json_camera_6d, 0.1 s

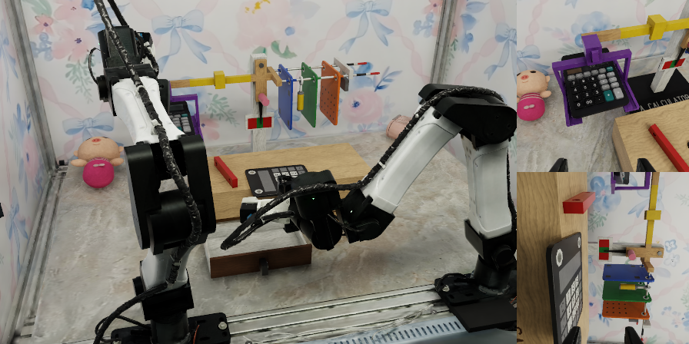R 50 29 1028, -34 -40 85, -3 -90 -43, 29. L -209 -140 1016, 4 -5 100, 100 2 -4, 43. Camera 701, 0 -87 -49
{"right": {"position": [0.050, 0.029, 1.028], "rotation": [-0.940, 0.172, -0.296, -0.028, -0.900, -0.435], "gripper": 0.029}, "left": {"position": [-0.209, -0.140, 1.016], "rotation": [0.022, -0.999, -0.050, 0.999, 0.024, -0.038], "gripper": 0.043}}

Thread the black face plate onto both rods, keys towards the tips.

{"right": {"position": [0.051, 0.025, 1.030], "rotation": [-0.949, 0.154, -0.276, -0.019, -0.899, -0.437], "gripper": 0.029}, "left": {"position": [-0.209, -0.140, 1.017], "rotation": [0.022, -0.999, -0.050, 0.999, 0.023, -0.038], "gripper": 0.044}}
